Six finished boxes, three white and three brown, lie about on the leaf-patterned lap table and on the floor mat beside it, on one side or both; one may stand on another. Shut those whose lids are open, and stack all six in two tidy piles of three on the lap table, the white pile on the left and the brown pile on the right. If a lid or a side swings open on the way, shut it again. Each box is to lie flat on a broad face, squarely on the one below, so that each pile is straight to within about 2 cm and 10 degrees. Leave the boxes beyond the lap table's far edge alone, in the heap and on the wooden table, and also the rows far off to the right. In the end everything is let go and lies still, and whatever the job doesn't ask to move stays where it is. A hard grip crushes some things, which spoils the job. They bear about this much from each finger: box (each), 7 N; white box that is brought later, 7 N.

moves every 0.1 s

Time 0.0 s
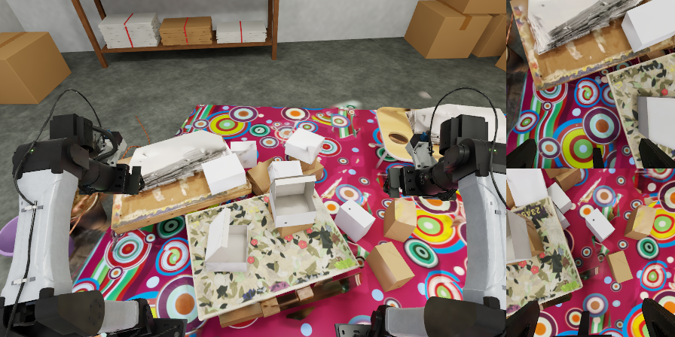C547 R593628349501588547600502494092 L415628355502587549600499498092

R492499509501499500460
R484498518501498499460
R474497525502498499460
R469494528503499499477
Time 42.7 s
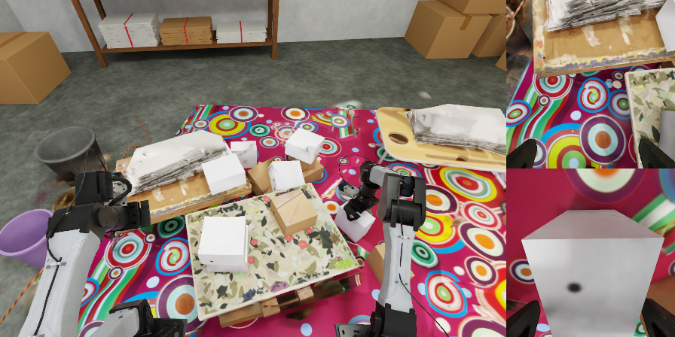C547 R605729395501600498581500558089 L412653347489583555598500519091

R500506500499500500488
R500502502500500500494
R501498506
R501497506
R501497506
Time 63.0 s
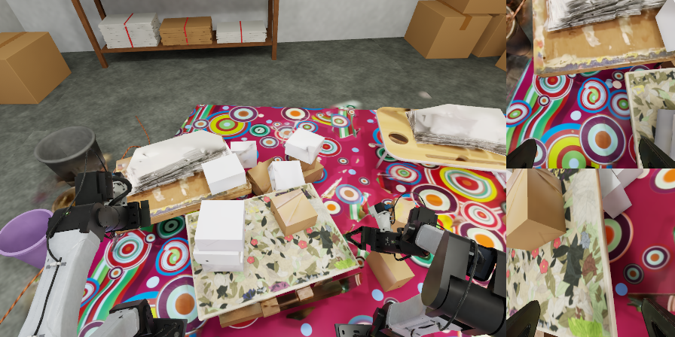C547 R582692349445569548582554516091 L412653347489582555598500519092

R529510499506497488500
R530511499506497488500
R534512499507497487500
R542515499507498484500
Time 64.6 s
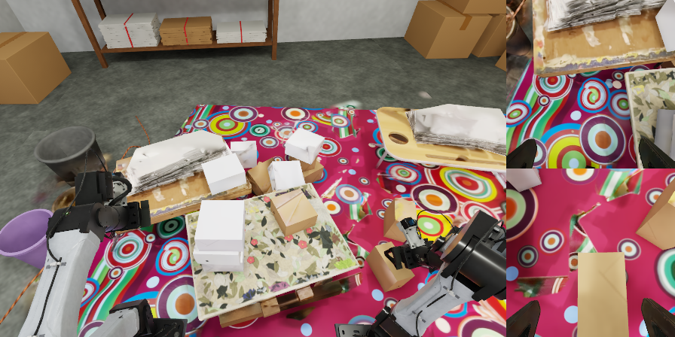C547 R621711348481582554596505526091 L412653347489582556598500519092

R512519494501500496500
R507512495
R503510496
R500511495
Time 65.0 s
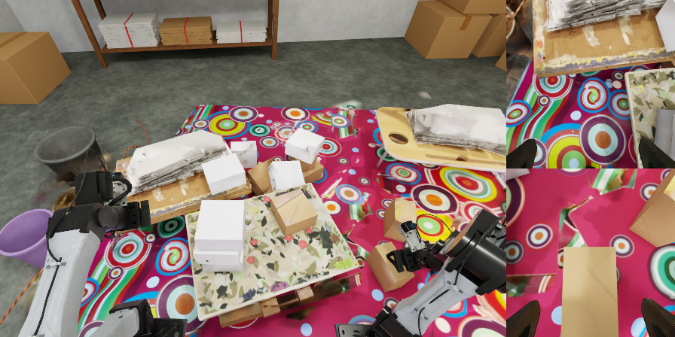C547 R625716348485583554596500527091 L412653347489582556598500519092

R499512495
R498511494
R497510494
R497510494
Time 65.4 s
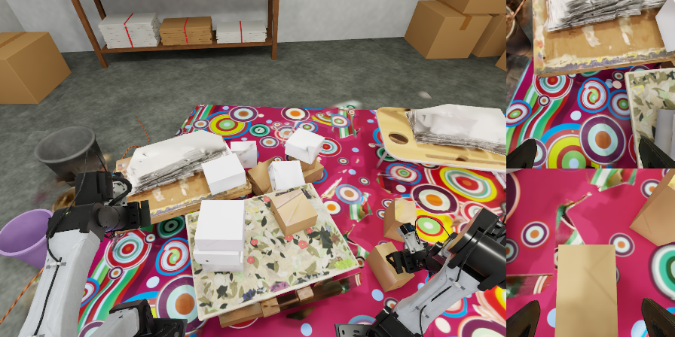C547 R626719348485583554596500527091 L412653347489582556598500519092

R496510494
R496508493
R495505493
R496503493
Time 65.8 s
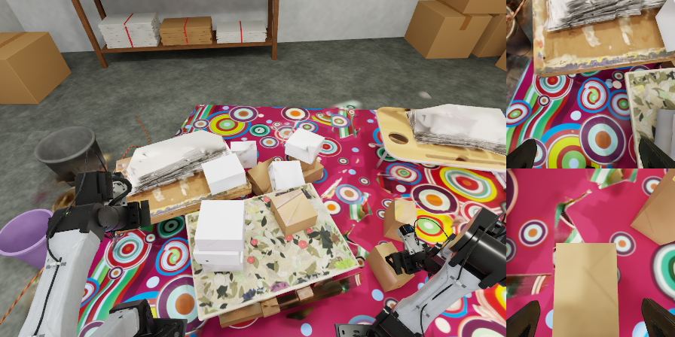C547 R626721348485583554596500527091 L412653347489582556598500519092

R496503494
R496503494
R495503494
R494502494
R494501496
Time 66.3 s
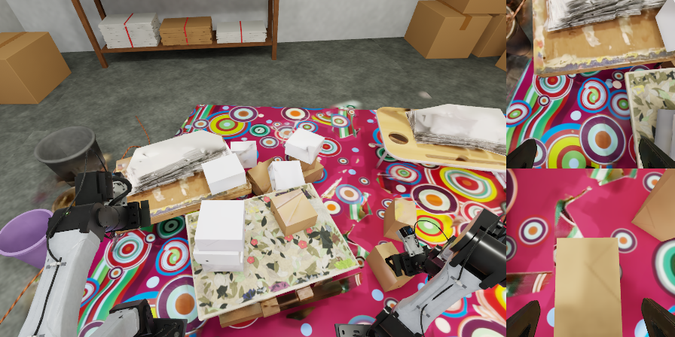C547 R625722346485583554597501526091 L412653347489582556598500519092

R496500499
R497499501
R498499501
hold
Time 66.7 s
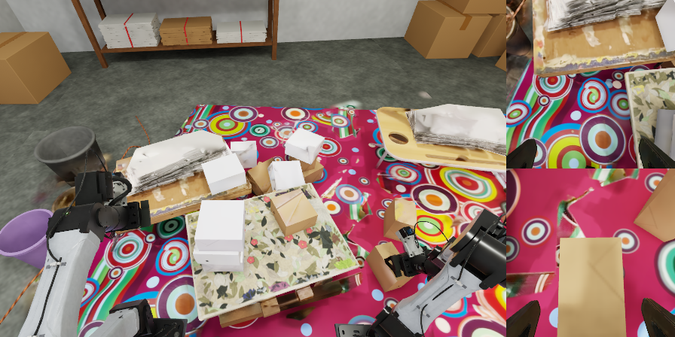C547 R625722346484582554597501526091 L412653347489582556598500519092

hold
hold
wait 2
R501504499499500499500
R501509498498500499500
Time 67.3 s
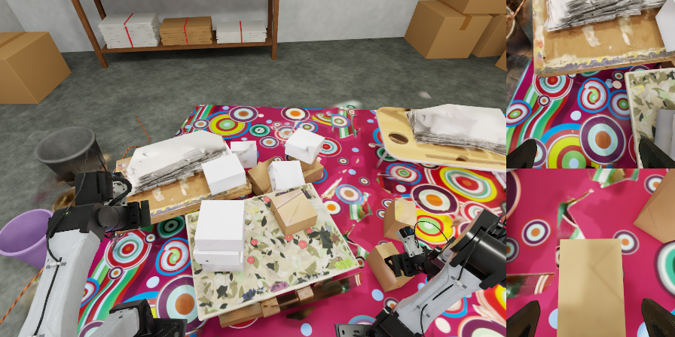C547 R625722346484582555597501526091 L412653347489582556598500519092

R501515497
R500518496
R500519497
R500519497
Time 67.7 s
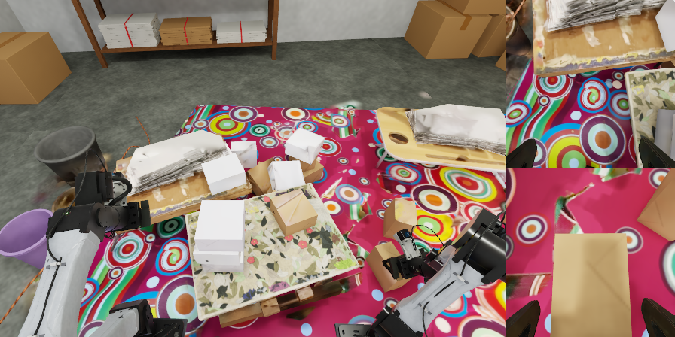C547 R625727346484582555596501527091 L412653347489582556598500519092

R500518497
R500517497
R501511497498501499488
R501506497498501499488
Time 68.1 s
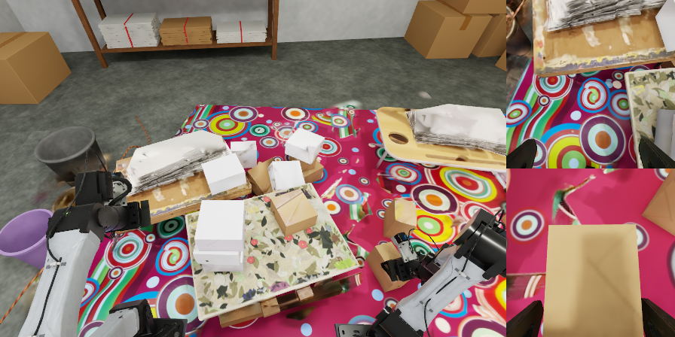C547 R624732346484582555596501527083 L412653347489582556598500519092

R502503498498501499493
R502503498
R502503498
R502502498
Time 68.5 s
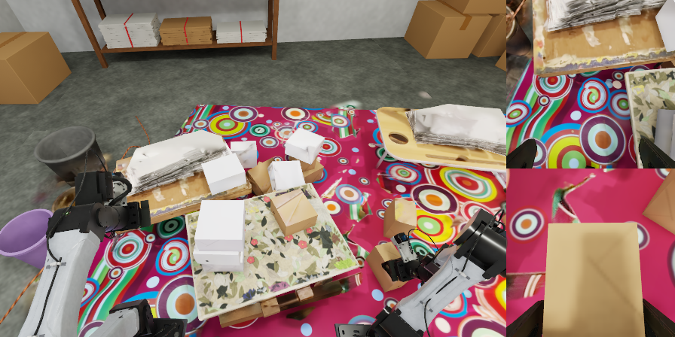C547 R624732346484583554596501526080 L412653347489582556598500519092

R502502499498501499489
R501501499499500499489
R501500500499500500494
hold
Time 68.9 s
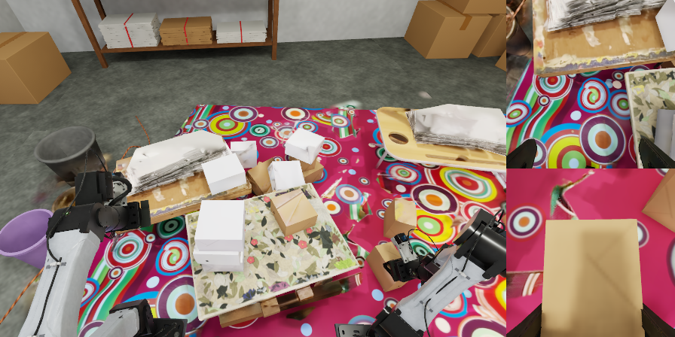C547 R625732345485583553597501526070 L412653347489582556598500519092

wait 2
R501491501
R501482501
R502469502
R505457505503500497500
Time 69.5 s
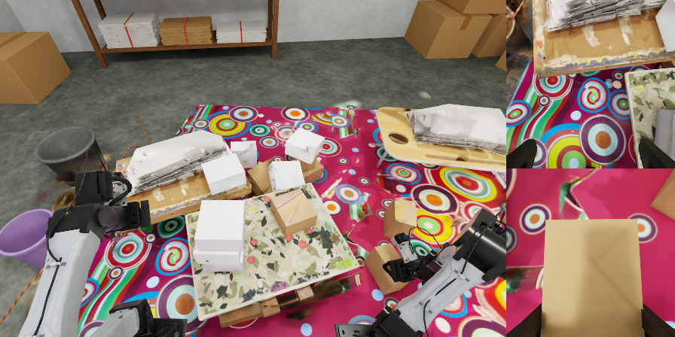C547 R623731343481585549596506526070 L412653347489582556598500519092

R509449509505500495500
R508448509505500495500
R508453509505500496500
R509457510505500495500
